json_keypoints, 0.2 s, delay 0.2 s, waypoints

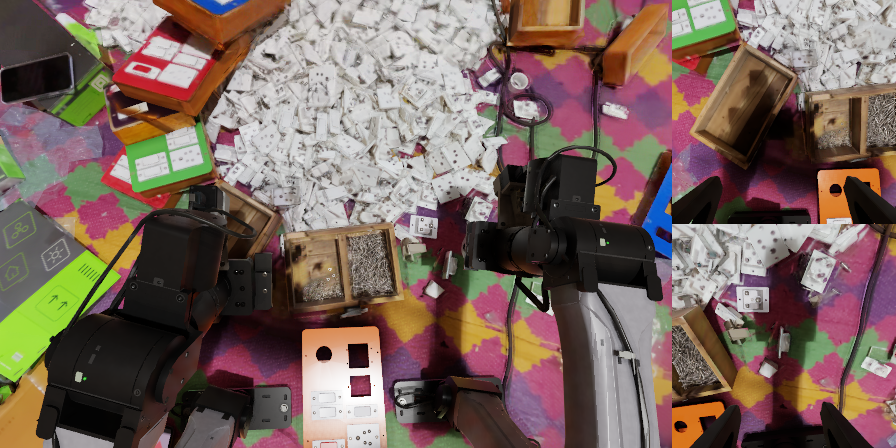R 249 -231 194, 20 0 -98, -15 -99 -3, 59. L 227 149 266, 43 -1 -90, -4 -100 -1, 90. Camera 149 7 769, 25 -1 -97, -4 -100 0
{"right": {"points": [224.9, -230.7, 311.3, 254.7, -192.2, 194.7, 242.7, -270.0, 192.6]}, "left": {"points": [176.1, 150.8, 374.2, 225.0, 94.3, 265.4, 229.8, 204.0, 266.0]}}

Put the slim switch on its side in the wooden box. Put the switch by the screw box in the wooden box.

{"right": {"points": [233.5, -226.1, 252.0, 254.2, -195.5, 132.8, 237.9, -262.0, 132.6]}, "left": {"points": [146.2, 112.2, 349.3, 205.4, 61.6, 243.7, 203.8, 167.6, 245.3]}}
